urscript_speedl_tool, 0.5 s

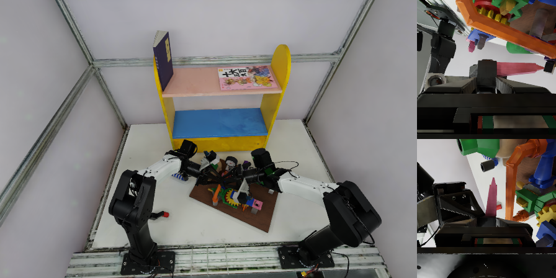R 55 727 381, -93 37 -1, 36 88 -30, 29. L 33 719 387, 92 32 -24, 14 30 95, 22. Camera 877, -1 76 65, 100 2 0

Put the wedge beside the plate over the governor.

speedl(in_tool([0.000, 0.001, -0.001, 0.00, -0.02, 0.01]), a=5) # right
rq_move(137) # right
speedl(in_tool([-0.001, 0.000, -0.002, 0.00, 0.00, 0.00]), a=5) # left
rq_move(227) # left
